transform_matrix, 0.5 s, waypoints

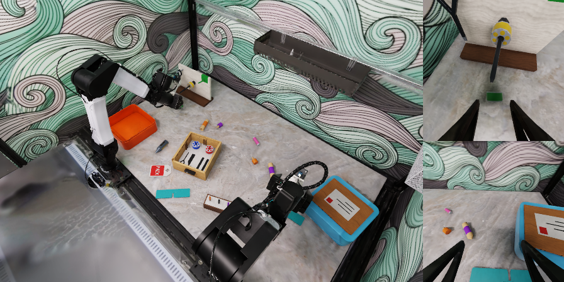R 381 -288 114, 91 13 -39, 13 -99 -4, 95. L 429 381 55, 68 19 -71, 28 -96 0, 53. Camera -96 -360 821, 46 44 -77, 69 -72 0
right matrix: 0.389 0.129 0.912 0.381 0.016 -0.991 0.133 -0.288 0.921 -0.037 -0.388 0.114; gripper: 0.095
left matrix: 0.680 0.279 0.678 0.429 0.201 -0.960 0.193 0.381 0.705 0.005 -0.709 0.055; gripper: 0.053

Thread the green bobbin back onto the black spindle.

right matrix: 0.389 0.129 0.912 0.381 0.016 -0.991 0.133 -0.288 0.921 -0.037 -0.387 0.114
left matrix: 0.643 0.266 0.718 0.438 0.178 -0.964 0.198 0.384 0.745 0.001 -0.667 0.063; gripper: 0.054
